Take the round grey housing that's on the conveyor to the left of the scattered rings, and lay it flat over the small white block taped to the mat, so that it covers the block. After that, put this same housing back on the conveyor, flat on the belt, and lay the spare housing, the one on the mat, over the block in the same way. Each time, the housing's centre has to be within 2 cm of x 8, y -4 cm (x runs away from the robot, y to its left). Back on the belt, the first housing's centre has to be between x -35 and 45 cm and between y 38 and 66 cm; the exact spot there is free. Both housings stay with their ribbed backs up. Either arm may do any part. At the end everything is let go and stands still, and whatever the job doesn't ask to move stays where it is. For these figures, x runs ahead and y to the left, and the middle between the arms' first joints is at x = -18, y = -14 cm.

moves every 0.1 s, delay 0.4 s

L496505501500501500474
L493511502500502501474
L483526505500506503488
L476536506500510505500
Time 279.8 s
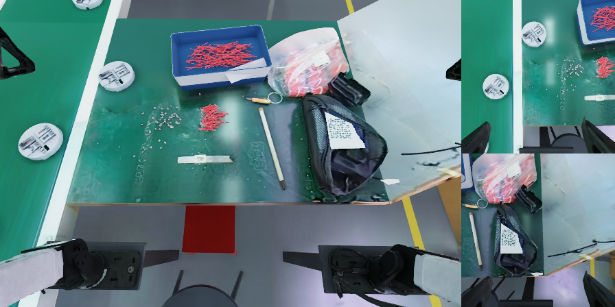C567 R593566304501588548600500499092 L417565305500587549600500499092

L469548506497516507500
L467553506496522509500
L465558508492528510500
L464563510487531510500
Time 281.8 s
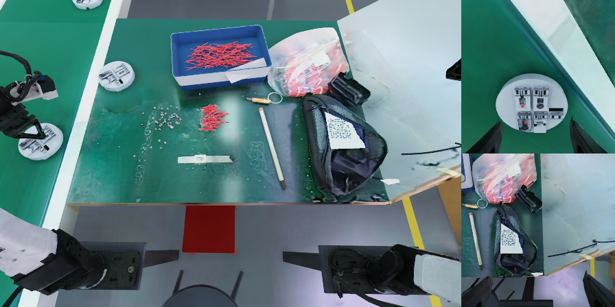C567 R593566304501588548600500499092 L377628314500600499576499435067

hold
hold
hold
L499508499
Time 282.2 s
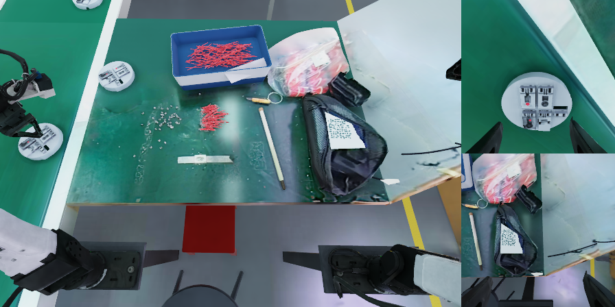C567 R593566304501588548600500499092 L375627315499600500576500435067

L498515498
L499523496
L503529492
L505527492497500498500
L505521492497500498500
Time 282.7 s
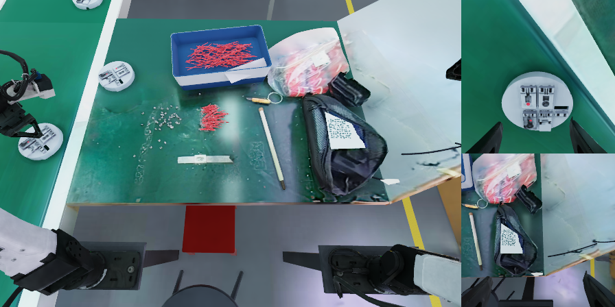C567 R593566304501588548600500499092 L374628315499600501576501435067

L505513493
L504509494
L504507494
L504507494
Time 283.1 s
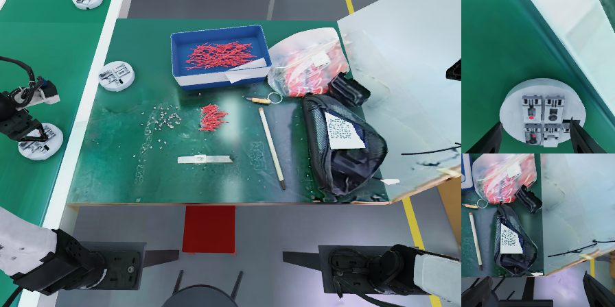C567 R593566304501588548600500499092 L373634315499600501576502435067

L504507494
L504507494
L503505495
L502503498
hold
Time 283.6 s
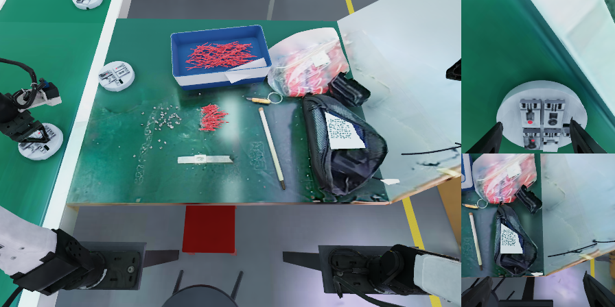C567 R593566304501588548600500499092 L374635315499600501576501435067

hold
hold
hold
hold
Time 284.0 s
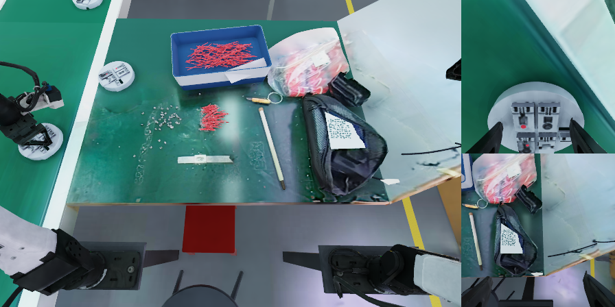C567 R593566304501588548600500499092 L374637314500600499576500435067

L500500500500500500460
L500500500500500500460
L500500500500500500460
L501500500500500500460
L501500500500500500460
L501500500500500500460
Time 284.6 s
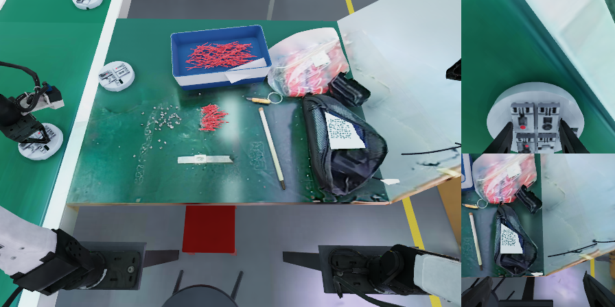C567 R593566304501588548600500499092 L374637314500600499576500435045

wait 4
L501493499
L501485499
L505473500
L508461501
L524456505504500503490
L541454508507500504490
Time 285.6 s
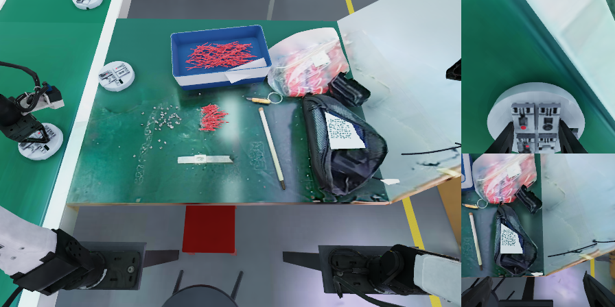C567 R593566304501588548600500499092 L374637314500600499576499435043

L562461505507500504490
L574474496505498502490
L578483491503496501490
L578486491503494501490
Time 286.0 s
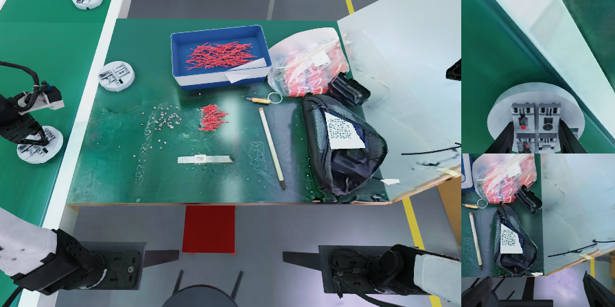C567 R593566304501588548600500499092 L380631311503600494575494434043

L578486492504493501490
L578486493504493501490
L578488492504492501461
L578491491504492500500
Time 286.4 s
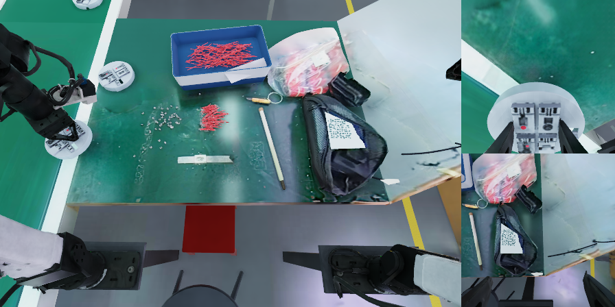C567 R593566304501588548600500499092 L405625309501600496572496431043

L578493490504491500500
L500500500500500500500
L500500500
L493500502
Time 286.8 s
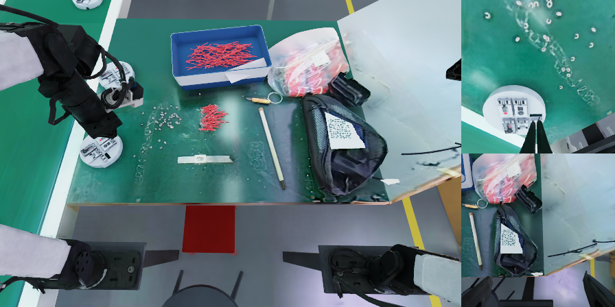C567 R593566304501588548600500499092 L433624307499600496571498429000

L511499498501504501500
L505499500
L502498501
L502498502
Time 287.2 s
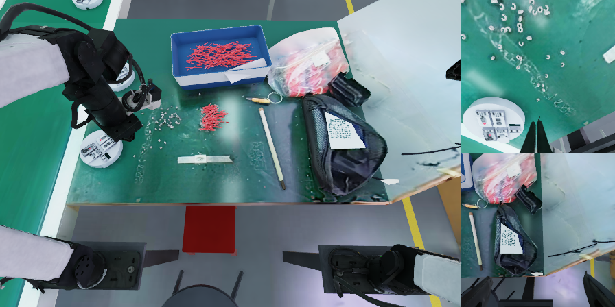C567 R593566304501588548600500499092 L441624305500600496573497432000

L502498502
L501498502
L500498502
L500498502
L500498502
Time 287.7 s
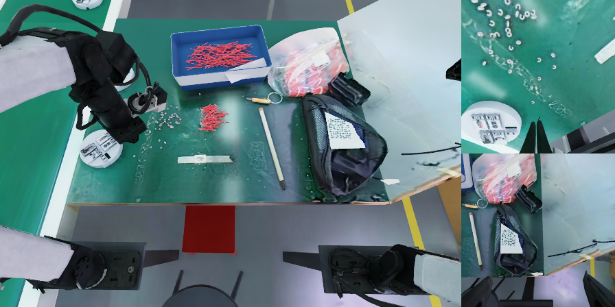C567 R593566304501588548600500499092 L443625305499600495571497430000

L500498502
L499498502
L500498502
L500498502
L500498502
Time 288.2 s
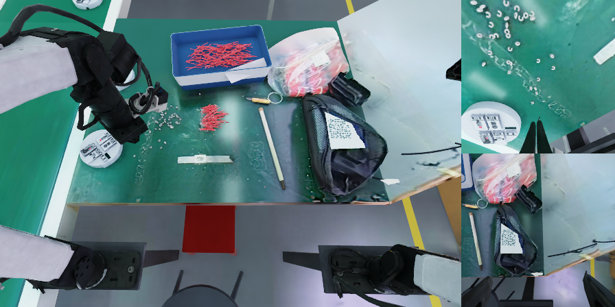C567 R593566304501588548600500499092 L443625305499600495571498429000

L493499503501500500540
L486499504501500500540
L466501507503501499540
L447502509504502499527
L441503506502504500517
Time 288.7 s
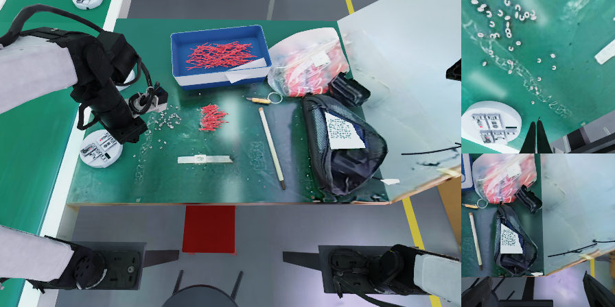C567 R593566304501588548600500499092 L443625305498600496571498429009

L446503502501506500500
L463502500500507500500
L475503498499507500500
L488503497499506500500
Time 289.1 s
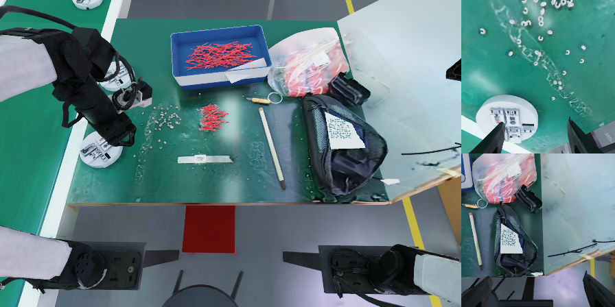C567 R593566304501588548600500499092 L435625308499600499573500432062

L493502497499504499500
L496502497
L496503497
L497503497
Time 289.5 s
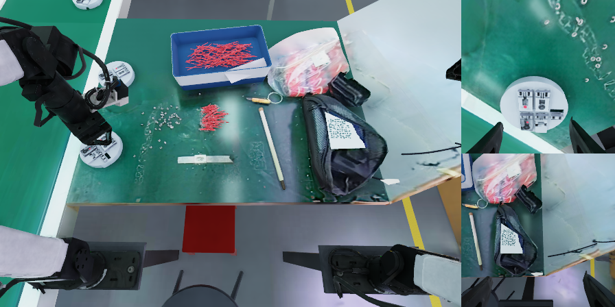C567 R593566304501588548600500499092 L421625309499600501572502430066

L497502497
L498502497
L500502497
L501502497
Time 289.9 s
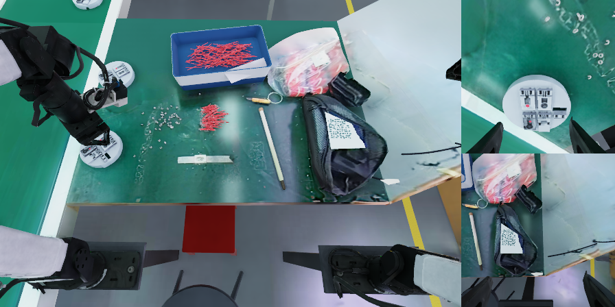C567 R593566304501588548600500499092 L419625309498600501569502428066

L502502497
L501502498
L501502498
hold
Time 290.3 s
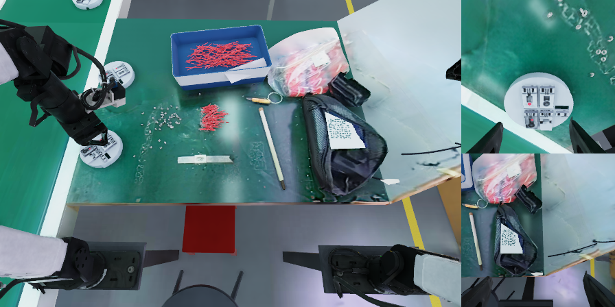C567 R593566304501588548600500499092 L418625309498600501569502428066

hold
hold
hold
L498505499
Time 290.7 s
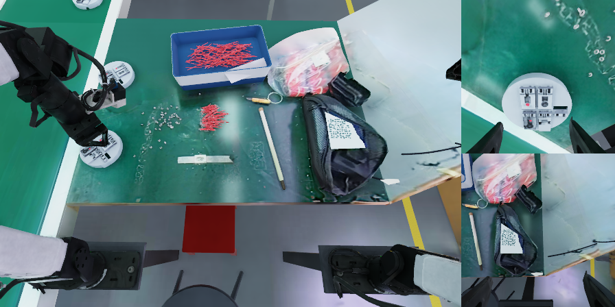C567 R593566304501588548600500499092 L419626309499600500569501428066

L497510499
L496516498499499500500
L497520498
L498521498
L499518498
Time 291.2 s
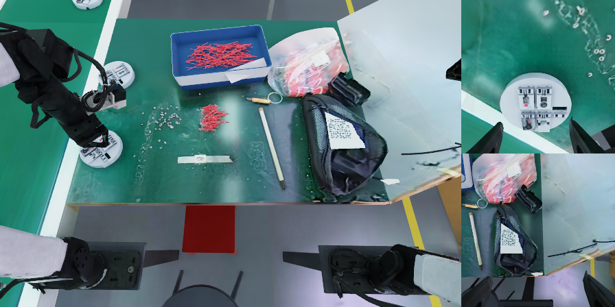C567 R593566304501588548600500499092 L419627308500600500569501428066

L499513499
L500509500
L500505500
L500503501
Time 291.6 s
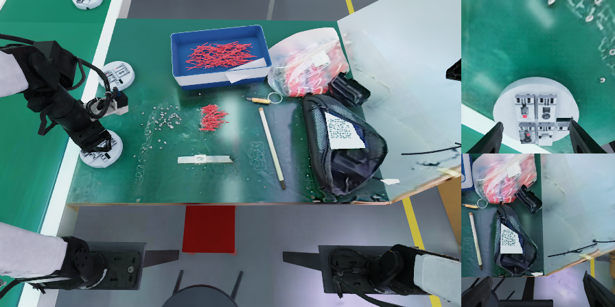C567 R593566304501588548600500499092 L418633308500600500570500428066

L500502501
L500502501
L500502501
hold
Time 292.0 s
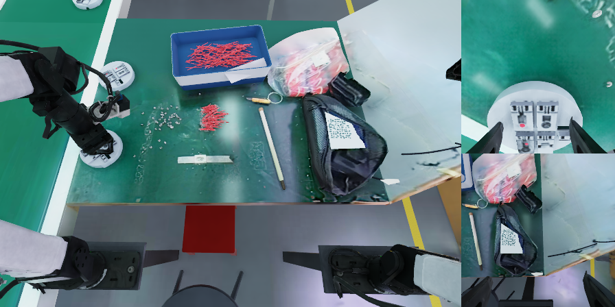C567 R593566304501588548600500499092 L418635308500600499570500428066

hold
hold
hold
L500500500500499500460
L500500500500499500460
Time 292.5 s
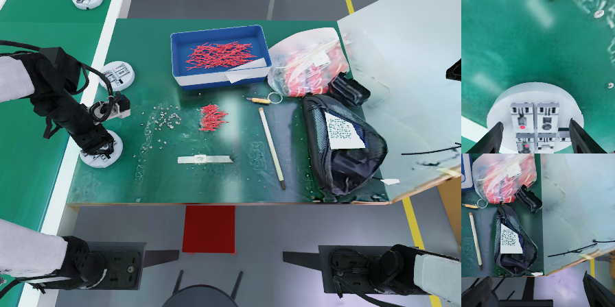C567 R593566304501588548600500499092 L418636308500600499570500428066

L500500500500499500460
L500500500500499500460
L500500500500499500460
L500500500500500500460
hold
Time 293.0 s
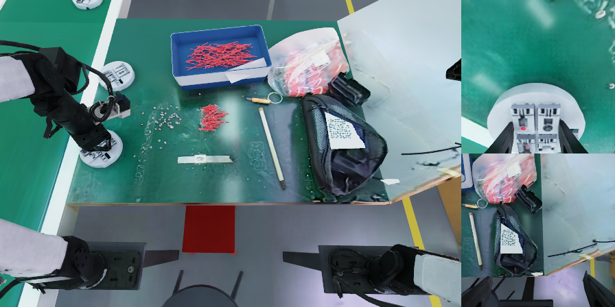C567 R593566304501588548600500499092 L417636308499600500570500428043

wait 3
L500493500
L500486500
L505474501
L510463505
L530459509506499501490
L549460509508500501490
L567469504508499500490
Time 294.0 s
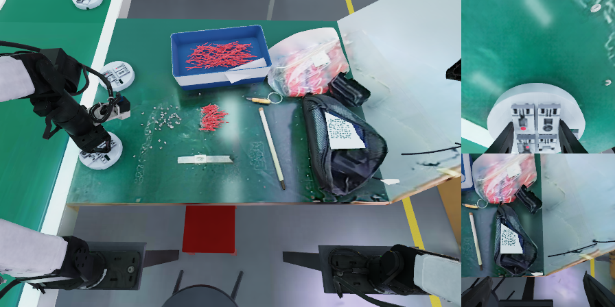C567 R593566304501588548600500499092 L418635306500600496570497428043

L574476501507496500490
L579481498506495500490
L580483498506493499490
L578490496505492499490
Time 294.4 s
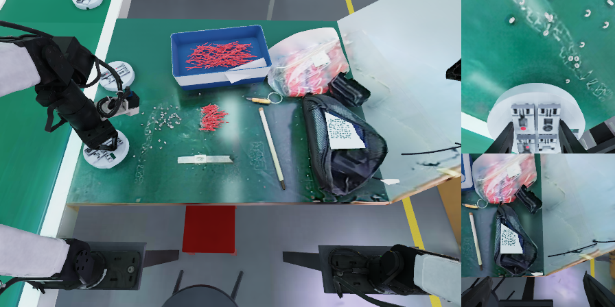C567 R593566304501588548600500499092 L428628305499600494568496426043

L575496494502492499490
L566501495502492499490
L558503497502493499490
L544508498502494499490
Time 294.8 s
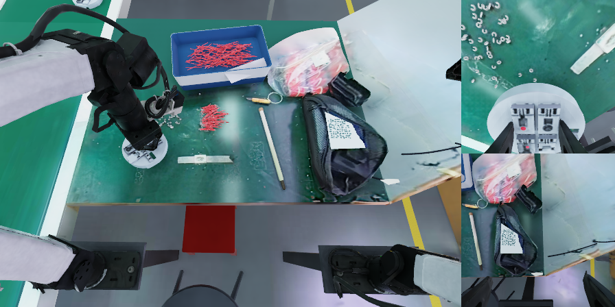C567 R593566304501588548600500499092 L451624304499600498565499424044

L535512501503495499490
L523513503503496499490
L515513504503497499490
L508511504502498499490
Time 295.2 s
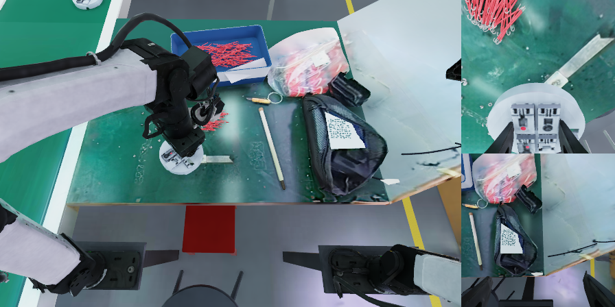C567 R593566304501588548600500499092 L475627300498600497568499426044

L504512501
L501512498
L501510498
L501505498
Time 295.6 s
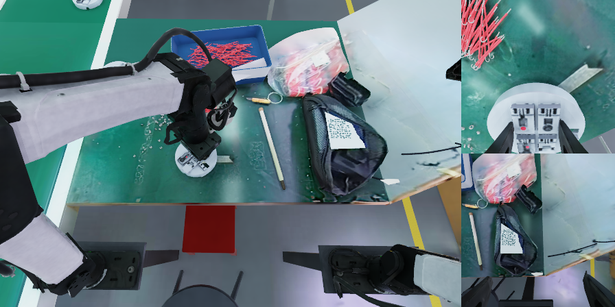C567 R593566304501588548600500499092 L482633301499600499570500429044

L502503498
L501503498
L502503498
L502503498
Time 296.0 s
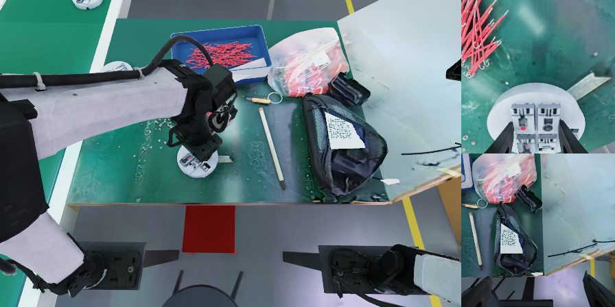C567 R593566304501588548600500499092 L482636301499600499571500429044

L502503498
L501503498
L501503499
L501501499501501501514
L501499499501501501505
L501499499501500501522
L504500497499501499515
L505500496499501499509
L508501493497502497500
L508501493497502497500
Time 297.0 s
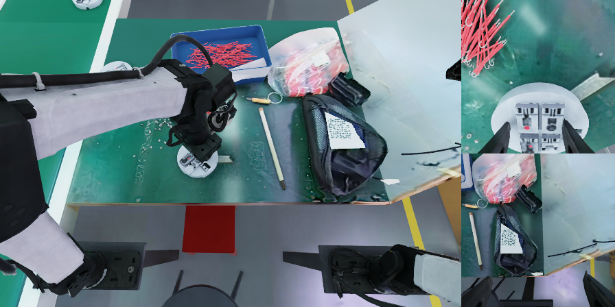C567 R593566304501588548600500499092 L481635302498600501571502430054

L508501493497502497500
L508494493497501497500
L508488493497501497500
L509478493498502497500
L510469497499502497500
L512468504503501496500
L512471507505501495500
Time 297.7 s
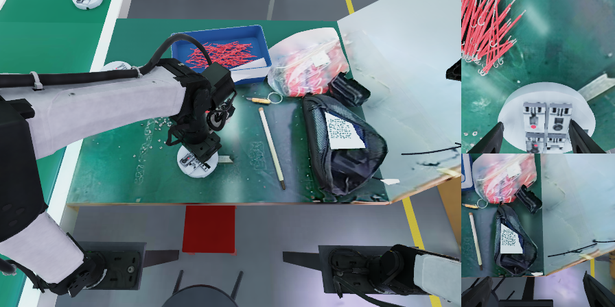C567 R593566304501588548600500499092 L480635303497600501571503430065

L509477505505501496500
L508478505505501496500
L508479505505501496500
L509479505505501496500
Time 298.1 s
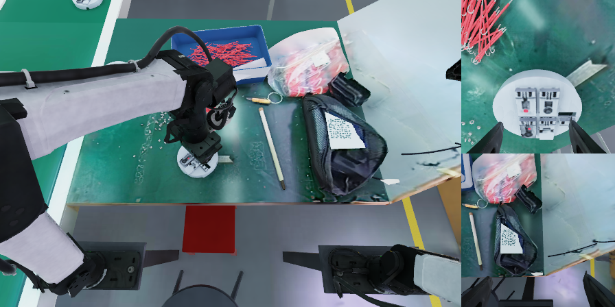C567 R593566304501588548600500499092 L481632300496600496571500430065

L509479505505501496500
L509479506505501496500
L507483505504501497500
L503490503503500498500
L500497500
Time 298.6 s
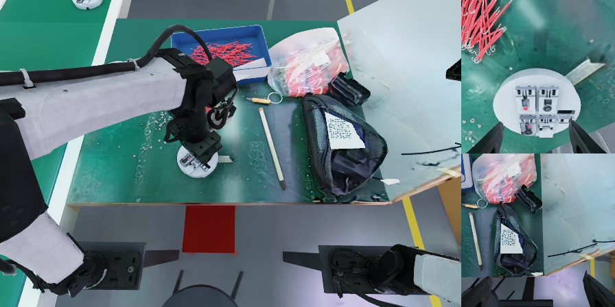C567 R593566304501588548600500499092 L481631300496600496571500430065

L499501499
L498502499
L498502499
L498502499
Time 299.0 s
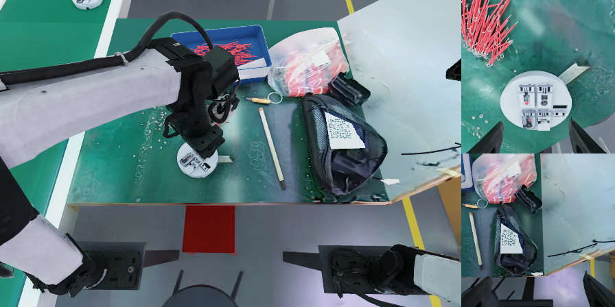C567 R593566304501588548600500499092 L483626302500600500571500429065

L498502499
L498502499
L498502499
L498502499
L499502499
L499502499
L499501499
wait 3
L499509500
L498516500
L498522500
L499524501
L499521501
L499519501
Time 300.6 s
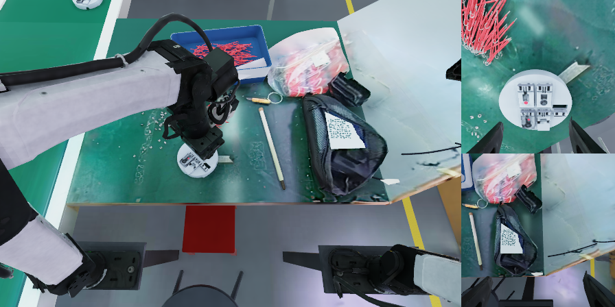C567 R593566304501588548600500499092 L483626301499600500571500429065

L499515501
L499513501498500502500
L499512501498500502500
L499511501
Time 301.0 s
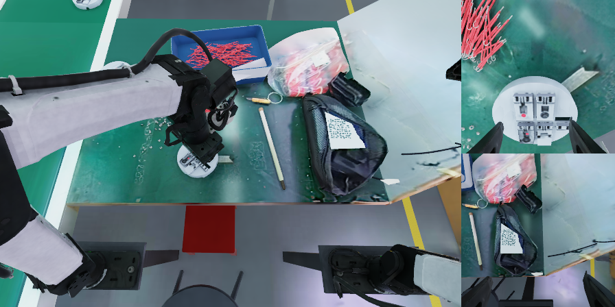C567 R593566304501588548600500499092 L482632301501600501571500429065

L499511501
L499511501
L499509501
L499504501
hold
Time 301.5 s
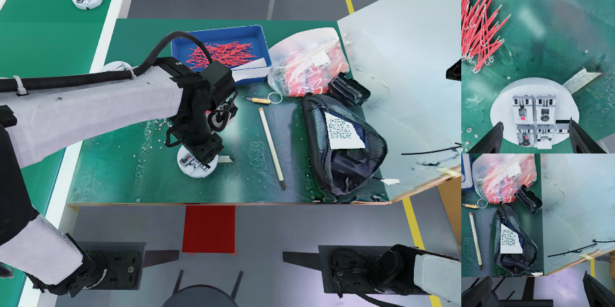C567 R593566304501588548600500499092 L482633301501600501571500429065

hold
hold
L500500500500500500460
L500500500500500500460
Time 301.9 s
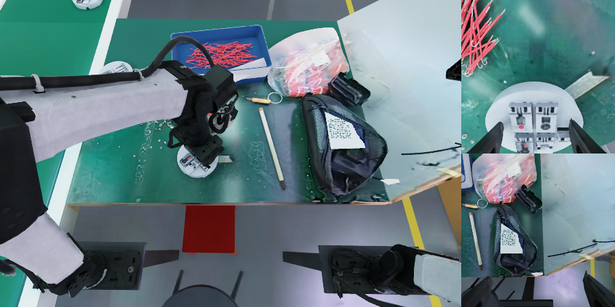C567 R593566304501588548600500499092 L482635301499600500571500429065

L501500500499500500460
L501500500499500500460
L501500500499500499460
L501500500500500499460
hold
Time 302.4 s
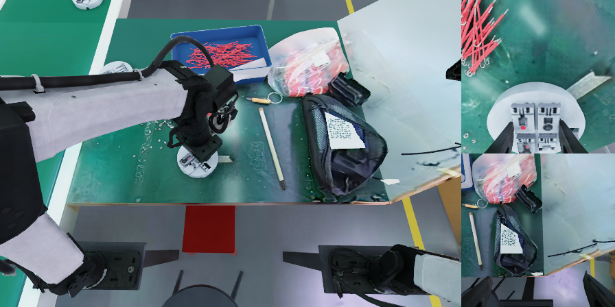C567 R593566304501588548600500499092 L482635301499600500571501429044

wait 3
L501493499
L501486499
L496475501
L493464504501499499490
L474461512504496497490
L456460518506492496490
L436466519506488497490
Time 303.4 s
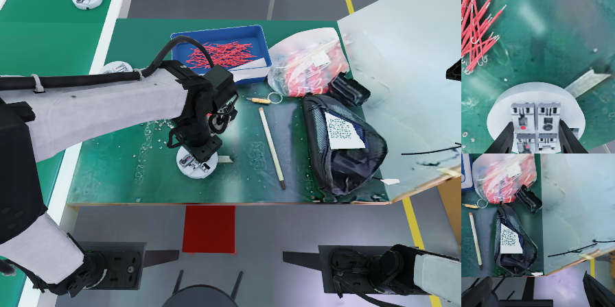C567 R593566304501588548600500499092 L481635300498600498571500429044

L424478513504487499490
L420486509502486500490
L419488509502485501490
L421487509503484501490
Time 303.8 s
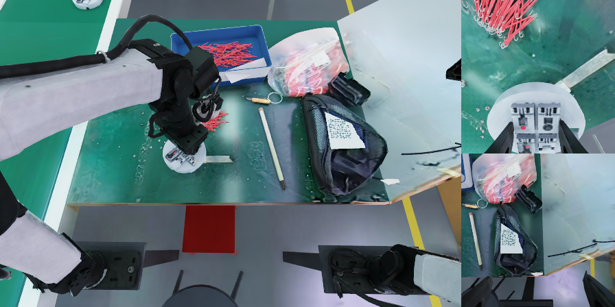C567 R593566304501588548600500499092 L472627303499600497576499435044

L421488508503483501490
L420489507502482501490
L420490506502481502490
L421491509503482502490
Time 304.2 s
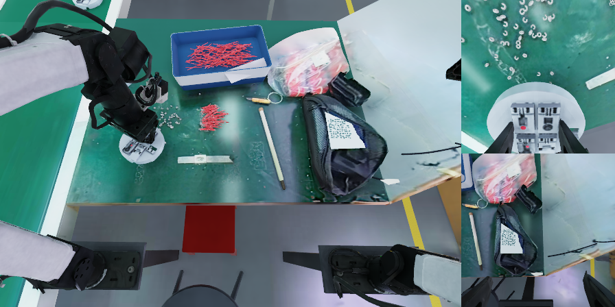C567 R593566304501588548600500499092 L445624307500600498588499453044

L422493513503482502490
L421496513502482502490
L420497512501483502490
L422496512501485502490
